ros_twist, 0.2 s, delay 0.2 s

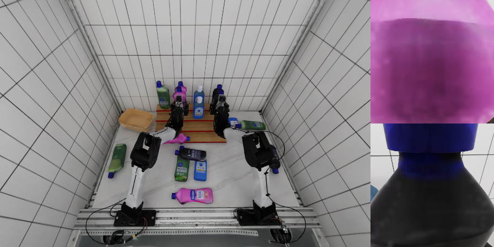R 619 -166 227, 99 -13 1, -13 -99 -1, 69. L 616 85 230, 100 -2 2, -2 -100 2, 64. Camera -120 54 889, 64 0 -76, 0 -100 -1

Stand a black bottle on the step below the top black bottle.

right_twist: {linear: {x: 0.013, y: 0.000, z: -0.091}, angular: {x: -0.02, y: 0.06, z: -0.01}}
right_gripper: {position: 0.056}
left_twist: {linear: {x: 0.012, y: 0.002, z: -0.099}, angular: {x: 0.00, y: 0.02, z: -0.02}}
left_gripper: {position: 0.048}
